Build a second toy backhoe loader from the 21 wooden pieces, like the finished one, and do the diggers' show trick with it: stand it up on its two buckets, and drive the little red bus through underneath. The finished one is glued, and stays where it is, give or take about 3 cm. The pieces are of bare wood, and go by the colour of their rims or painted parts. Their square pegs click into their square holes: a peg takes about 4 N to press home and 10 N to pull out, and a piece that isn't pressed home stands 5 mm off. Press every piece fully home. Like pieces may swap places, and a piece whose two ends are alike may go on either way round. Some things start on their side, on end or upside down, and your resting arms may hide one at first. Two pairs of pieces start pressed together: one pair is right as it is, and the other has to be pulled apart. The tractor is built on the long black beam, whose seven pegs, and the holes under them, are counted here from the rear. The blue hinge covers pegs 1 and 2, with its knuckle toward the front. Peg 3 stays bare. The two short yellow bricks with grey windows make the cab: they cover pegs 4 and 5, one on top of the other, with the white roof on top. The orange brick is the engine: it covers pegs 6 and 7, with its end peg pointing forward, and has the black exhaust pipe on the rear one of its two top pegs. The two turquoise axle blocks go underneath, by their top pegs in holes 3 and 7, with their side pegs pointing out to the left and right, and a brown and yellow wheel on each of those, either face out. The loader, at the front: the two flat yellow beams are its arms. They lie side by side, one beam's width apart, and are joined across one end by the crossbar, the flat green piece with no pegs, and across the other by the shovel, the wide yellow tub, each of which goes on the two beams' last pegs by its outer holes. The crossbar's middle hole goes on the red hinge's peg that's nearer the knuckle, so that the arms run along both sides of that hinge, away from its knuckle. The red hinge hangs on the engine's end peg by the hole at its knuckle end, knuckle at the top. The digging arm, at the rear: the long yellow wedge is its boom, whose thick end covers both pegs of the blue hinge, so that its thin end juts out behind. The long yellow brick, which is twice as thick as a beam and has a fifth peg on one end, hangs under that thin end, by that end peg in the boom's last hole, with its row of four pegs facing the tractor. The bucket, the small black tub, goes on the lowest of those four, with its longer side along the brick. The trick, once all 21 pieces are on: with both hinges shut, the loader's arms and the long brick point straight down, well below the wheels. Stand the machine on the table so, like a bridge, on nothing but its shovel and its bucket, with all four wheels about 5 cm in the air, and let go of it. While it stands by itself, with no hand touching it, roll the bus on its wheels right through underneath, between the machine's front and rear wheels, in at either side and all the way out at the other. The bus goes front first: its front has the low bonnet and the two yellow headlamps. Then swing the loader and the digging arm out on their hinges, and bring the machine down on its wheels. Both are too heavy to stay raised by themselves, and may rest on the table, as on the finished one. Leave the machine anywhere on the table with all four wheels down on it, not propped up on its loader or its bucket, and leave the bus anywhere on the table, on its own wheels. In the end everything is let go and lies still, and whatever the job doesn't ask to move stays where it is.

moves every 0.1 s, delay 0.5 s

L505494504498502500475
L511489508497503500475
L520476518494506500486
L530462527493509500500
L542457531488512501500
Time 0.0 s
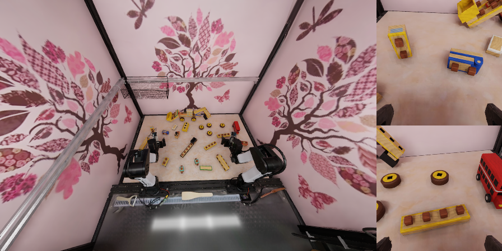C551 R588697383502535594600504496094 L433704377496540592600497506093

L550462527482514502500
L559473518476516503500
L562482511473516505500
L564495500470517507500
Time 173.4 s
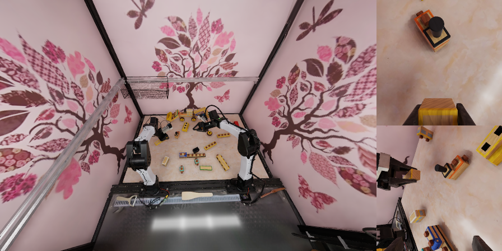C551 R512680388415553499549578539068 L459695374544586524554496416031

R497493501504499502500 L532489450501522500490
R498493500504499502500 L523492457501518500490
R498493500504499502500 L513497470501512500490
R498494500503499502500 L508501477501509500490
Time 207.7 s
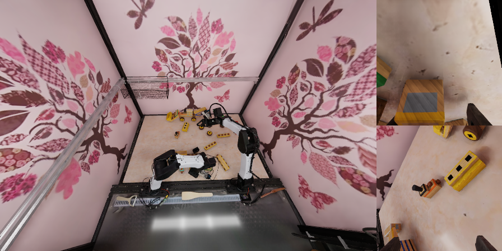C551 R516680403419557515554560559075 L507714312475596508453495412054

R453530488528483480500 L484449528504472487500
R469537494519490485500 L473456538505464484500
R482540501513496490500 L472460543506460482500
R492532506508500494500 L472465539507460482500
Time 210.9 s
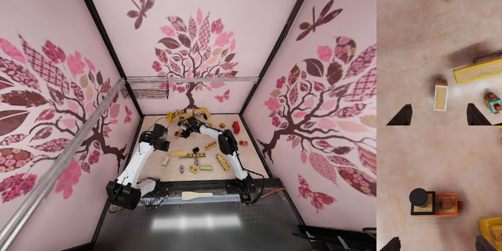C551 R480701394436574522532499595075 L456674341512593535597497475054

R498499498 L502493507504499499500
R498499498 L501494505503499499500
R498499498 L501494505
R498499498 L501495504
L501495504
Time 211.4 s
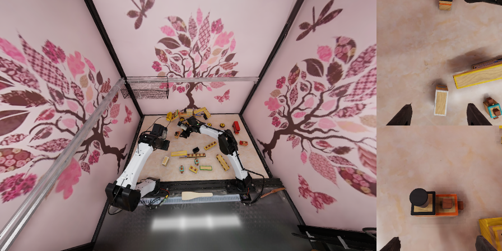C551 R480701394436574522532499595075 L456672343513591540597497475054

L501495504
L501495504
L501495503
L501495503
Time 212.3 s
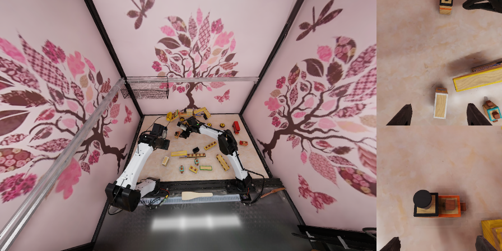C551 R480701393436574522531499595075 L456672344513590542597497476054

L500496502
L500496502
L500496502
L500496502
L500496502
R496501502 L500496502
R492504504 L500496502
R483509507 L500496502
R475514509 L500496502
R473517508500500501500 L500496502
R476518506 L500498501
R483514505
R488508506
R492505504
R493503504
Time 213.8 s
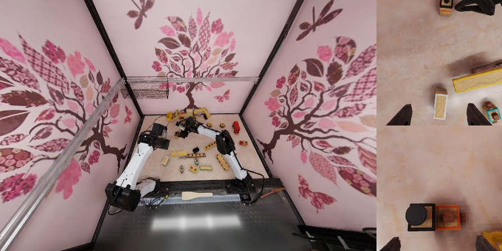C551 R474705396436573522531499595075 L457671344513589543597497476054

R494502502
R496502500
R497502499
R497501499
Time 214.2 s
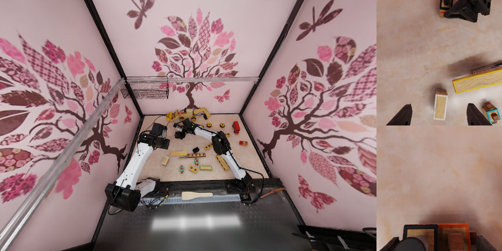C551 R470710397435573522532499595075 L457671345514589543597497476054

R497501499
R497502500
R497501500
R497501500
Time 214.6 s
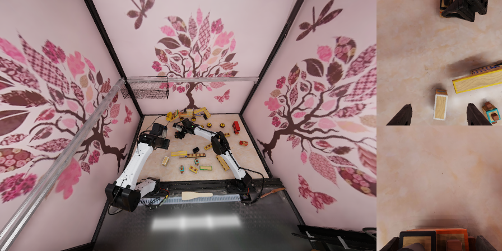C551 R469710397435573523532499595075 L457671345514589543597497476054

R498501500
R498501500
R498501500
R498501500
R498502499
R498502499
R498502499
R499502499
R499501500
hold
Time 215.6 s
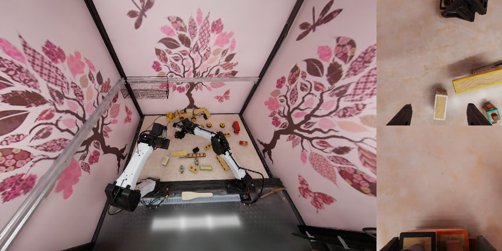C551 R469710397435573522532499595075 L457671345514589543597497476054

hold
R499502500
R499503500500499499500
R499503499
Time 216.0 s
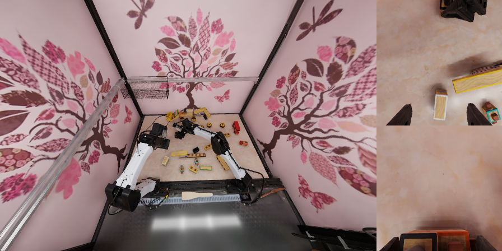C551 R469710397436573522532500595075 L457671345514589543597497476054

R499502499
hold
hold
hold
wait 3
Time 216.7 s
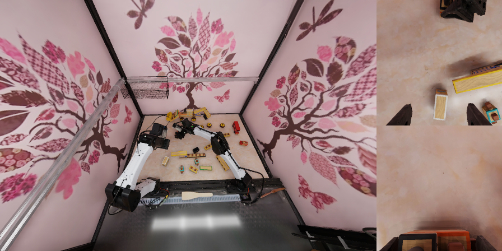C551 R468711397436574522532500595075 L457671345514589543597497476054

hold
R500500501500500500460
R500500500500500500460
R500500500500500500460
R501500500500500500460
R501499500500500500460
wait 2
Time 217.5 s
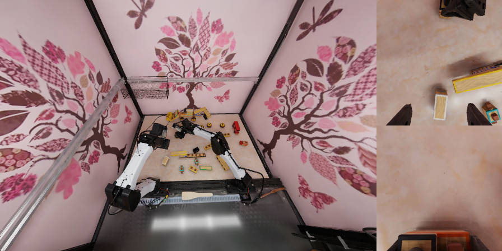C551 R468711397436574522531500595063 L457671345514589543597497476054

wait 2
R501489500
R501479500 L500501500
R501465498
R501453498500502500490
R505450488498509498490
R509448479495515497490
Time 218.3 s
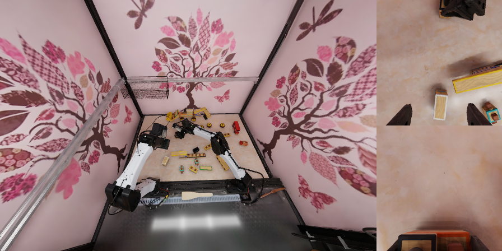C551 R468711397436574521531500595063 L457671345513589543597497476054

R518449464492524495490
R526445457492531494490
R537448454494537495490 L508503503499503497500
R544454456496540496490 L517504507498505494500
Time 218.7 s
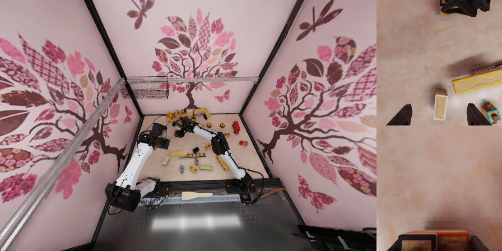C551 R468705397438575521532500595063 L457671345514589543597497476054

R554467458498542497490 L533508514497510487500
R558475462501542498490 L547512520495514482500
R563483463504541499490 L563514525495518474500
R564485466507540501490 L574513526495522469500
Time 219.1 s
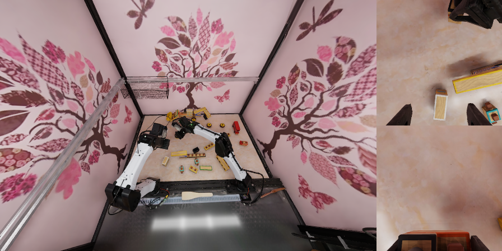C551 R473694384451583527553503585063 L457671345514589543597497476054

R566488468510539503490 L580512523495525464500
R566490472513538505490 L582511519495526462500
R565495476515536507490 L581510512495528459500
R564499479517534508490 L580509505495529456500
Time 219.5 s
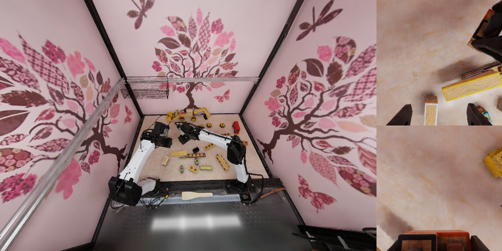C551 R487689370467587537576500566063 L463675349525589538595486471054

R554502486517529509490 L573508498494530455500
R544503492516524509490 L567507493494530454500
R528504499513518508490 L551509490497524463500
R519506501511514507490 L536513488500518472500
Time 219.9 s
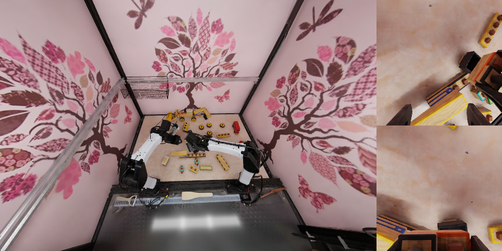C551 R511690356487585551593493535063 L485683358560577522576453456054

R511504503509510506490 L523509490502512481500
R508502503508508505490 L516507494502508486500
R506499504507506504490 L512501495501506490500
R506499503506505503490 L509498494500505493500
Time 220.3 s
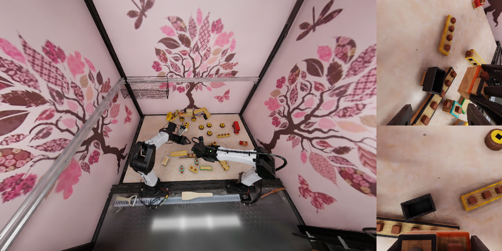C551 R526694350496579561599494514063 L503693359586550500543426448054

R507501502505504501490 L508496493499505494500
R507503502505504500490 L507497492497505495500
R507504502504504500490 L506498492497505495500
R508506502504504500490 L506499491496505496500
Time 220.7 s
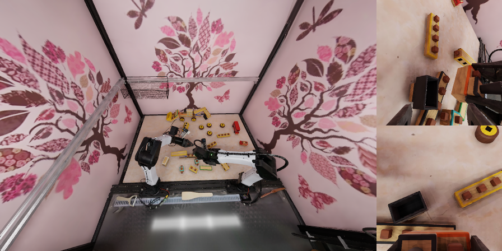C551 R527697349496576564600497509063 L507698358592540496531424443054

R508505502504504499490 L506499491496505496500
R509504502503503498490 L506499492496505496500
R508502502503503499490 L506499492496505496500
R508501502504503499490 L506499492496505496500
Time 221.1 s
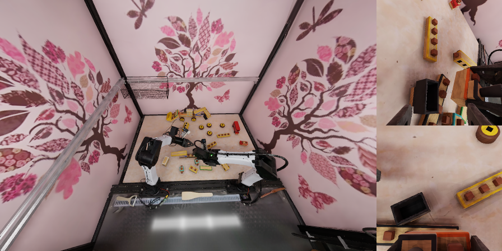C551 R527697349495576565600499508063 L507697359592539496530424442054

R509501502503503499490 L506498492497505496500
R509502502503503498490 L506498492497505496500
R509502502503503498490 L505497493497504497500
R509502502503503498490 L504497494498503497500
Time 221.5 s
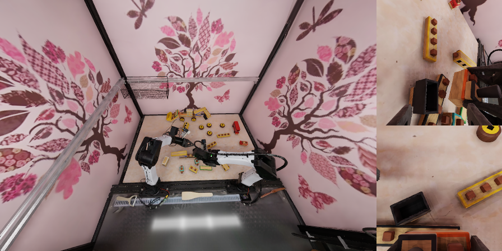C551 R527698349495575566600499508063 L507697359592539496530424442054

R509502502503503498490 L504497495498503497500
R509502502503503498490 L504497495498503497500
R509501502503503498490 L504497495498503497500
R508501502503503499490 L504497495498503497500
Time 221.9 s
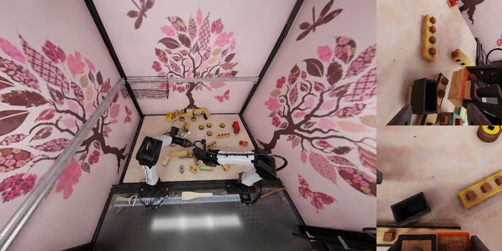C551 R527698349495575566600500508063 L508697358592538495528423443054

R506500502502503500490 L504497495498503497500
R504499502 L503498496499503498500
R503499501 L502499497
R503499501
R503499501 L501498500
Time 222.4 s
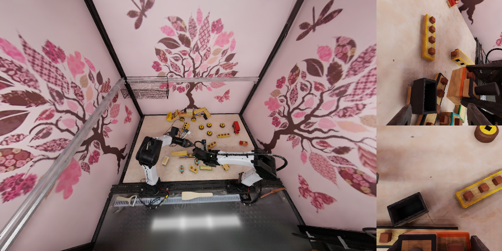C551 R528699349497575567600498507063 L508697358593537494527423443054

R503499501
R503499501
R503499501
R503500501
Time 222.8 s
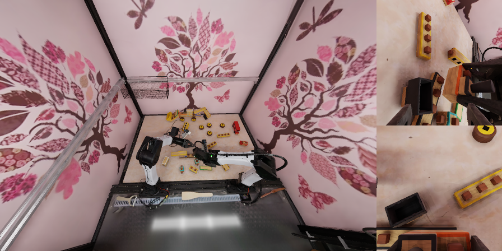C551 R528699349497574567600499506063 L508697357593536492525422443054

R502500500
hold
hold
hold
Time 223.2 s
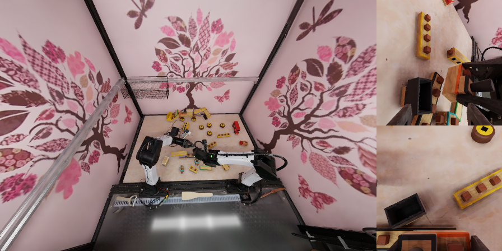C551 R528698350497574567600499505063 L508697356593536492525421443054

hold
hold
hold
R500502501
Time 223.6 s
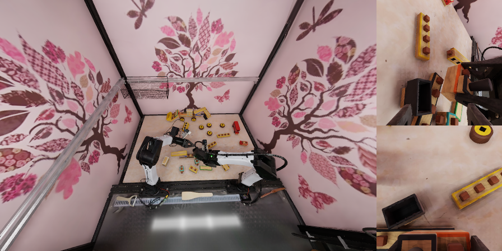C551 R529699350498574568600498505063 L509697357593536491525422443054

R499504502
R498506502
R498508502
R498509502
R499510502
R499509502
R499509502
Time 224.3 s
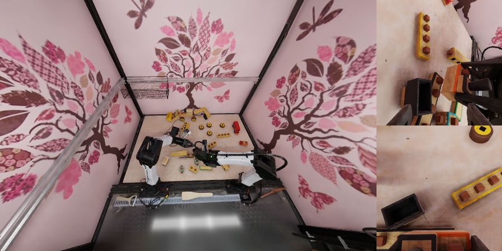C551 R529699350498573568600499505063 L509697357593536491525422443054

R499507501
R499505501
R500504501
R500503501
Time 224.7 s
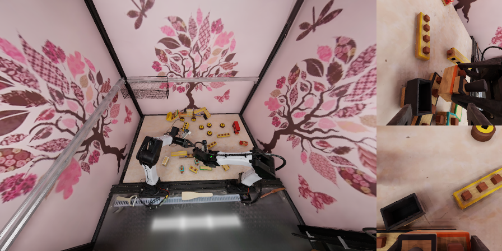C551 R529701350497573568600499505063 L509697357593536491525422443054

R500504501
R500503501
R500503501
R500503501
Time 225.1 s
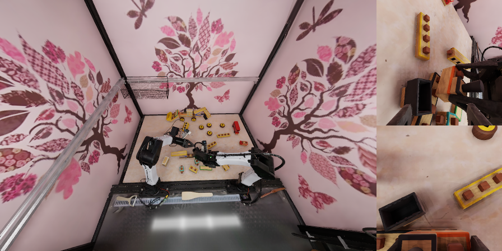C551 R528702350497573568600499505063 L509697357593536491525422443054

R500503501
R500503501
R500503501
R500502501
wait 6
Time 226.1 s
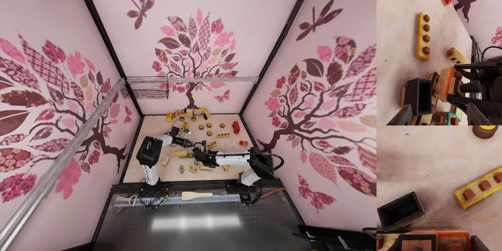C551 R528703350498573568600499505063 L509697357593536491525422443054

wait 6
R499501499499499500490
R497501497
R497501497
R498501498
R498500499
R498499499
R498499499
R498499499
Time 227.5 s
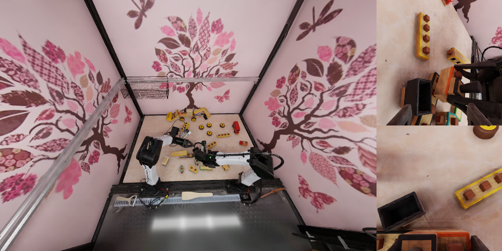C551 R528703350498573568600498505063 L509697357593536491525422443054

R498499499
R498499499
R498499499
R498499499
R498499499
R498499499
R498499499
R498499500
R498498500
R498498500
R498498500
R498498500
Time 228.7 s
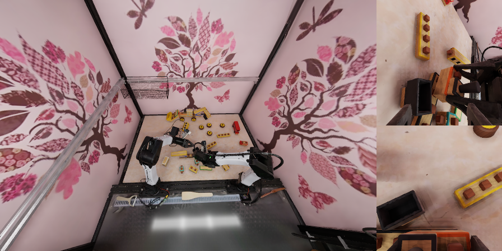C551 R528703350498574567600498505063 L509697357593536491525422443054

R498498500
R498498500
R498498500
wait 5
R501500502
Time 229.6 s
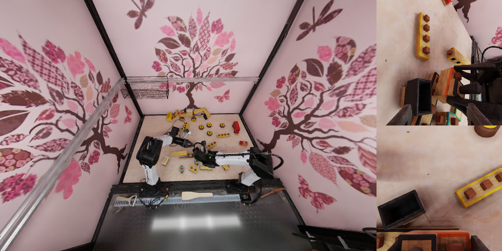C551 R528703350497574567600498506063 L509697357593536491525422443054

R502500503499501500490
R502501503
R502503502
R502505502
R502506502
R502508502
R502509502
R502509502
R503509501
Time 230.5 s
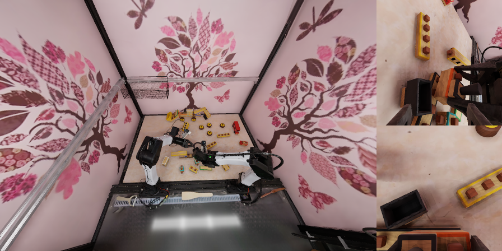C551 R527703349497574567600499506063 L509697357593536491525422443054

R504509501
R505508501
R506508501
R506509500
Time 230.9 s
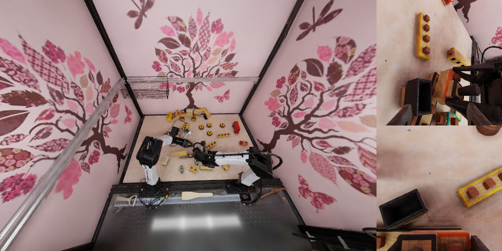C551 R527704349497575567600498506063 L509697357593536491525422443054

R506509500
R506509500
R507509500
R507508500
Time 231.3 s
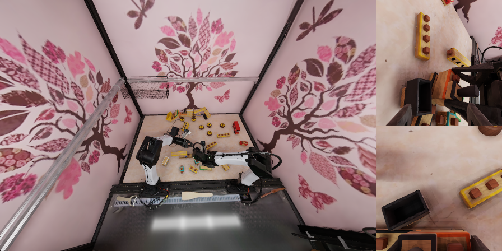C551 R526704350496574567600499506063 L509697357593536491525422443054

R507508500
R507508499
R507508499
R507508499
R507508499
R503500499499500499490
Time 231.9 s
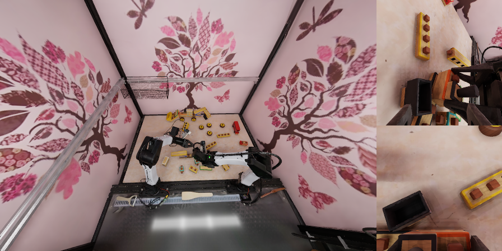C551 R526704350496574567600500506063 L509697357593536491525422443054

R499491498499499500490
R499487498
R499482498
R502481499499500500490
R506481500
R504482502
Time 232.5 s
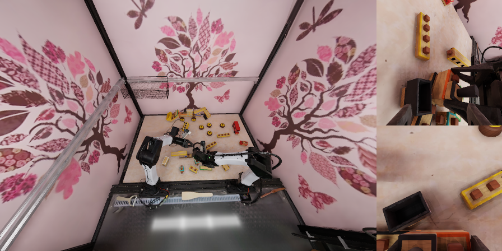C551 R526704350496574568600500506063 L509697357593536491525422443054

R502484502
R501489502
R500492502
R500493502
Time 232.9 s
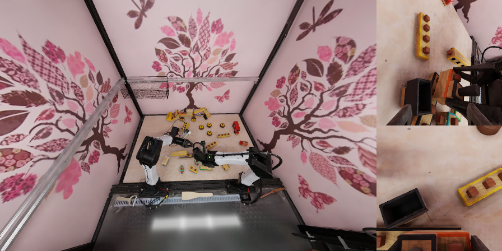C551 R528703349498575566600497506063 L509697357593536491525422443054

R500494502
R500496502
R500497502
R500498502
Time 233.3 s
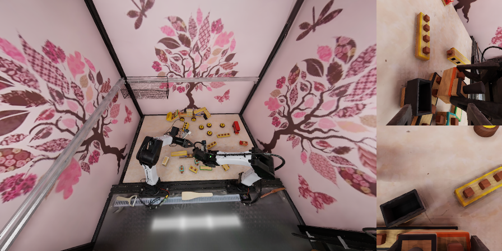C551 R528702349498575566600498506063 L509697357593536491525422443054

R500498502
R499498502
R499499502
R499499502
R500499502
R500499502
R500499502
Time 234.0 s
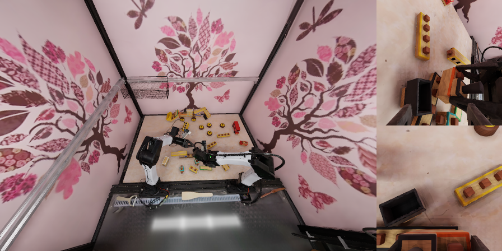C551 R528702349497575566600499506063 L509697357593536491525422443054

R500499502
R500499502
R501499502
R501499502
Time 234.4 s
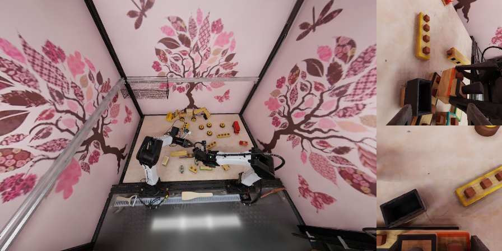C551 R528702349497575566600499506063 L509697357593536491525422443054

hold
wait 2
R500500501500500499490
R500502501
R500504500
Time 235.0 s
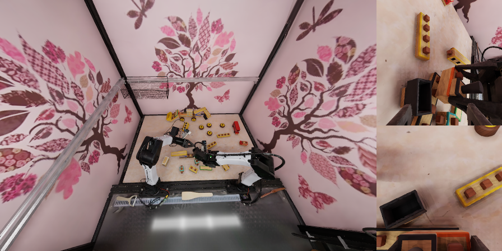C551 R528702350497575566600500506063 L509697357593536491525422443054

R500505500
R500506500
R500506500
R499505500
R499505500
R500506500
R500507500
R500505500
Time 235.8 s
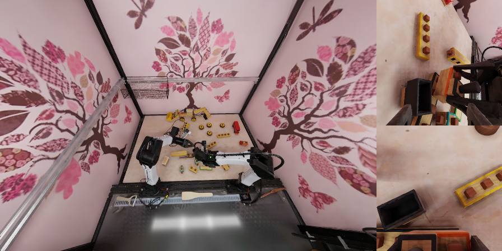C551 R528704350497575566600499505063 L509697357593536491525422443054

R500503500
R500502500
R500502500
R500502500
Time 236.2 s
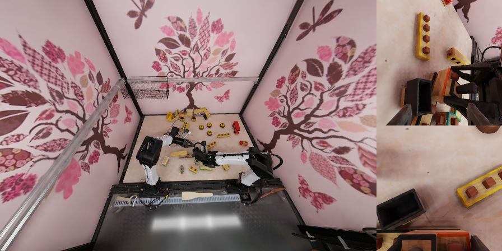C551 R528705350497575566600499505063 L509697357593536491525422443054

R500502500
hold
R500502500
R501502499
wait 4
R503514494496499497490
R505526488491497495490
R509536481487496493490
R514545473482495491490
R517548469479494490490
R520554465476493488490
R520554465476493488490
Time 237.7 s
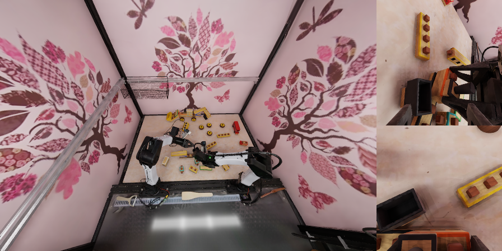C551 R528706350497575567600499506063 L509697357593536491525422443054

R519552466476494489490
R508521484488497496490
R498493502500501501490
R499496502
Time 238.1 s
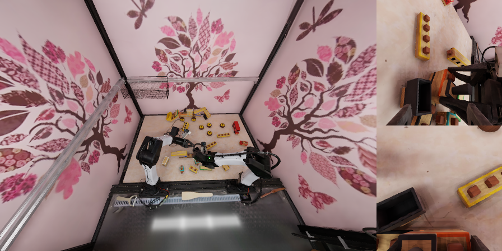C551 R528707350497574567600499505063 L509697357593536491525422443054

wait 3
R500500500498500499514 L495495499501497502514
R500500500498500499512 L489489498502495505514
R500500500499500500511 L478479493504491511508
R502499499 L468471488507487517500
R502499499 L455472479508483524500
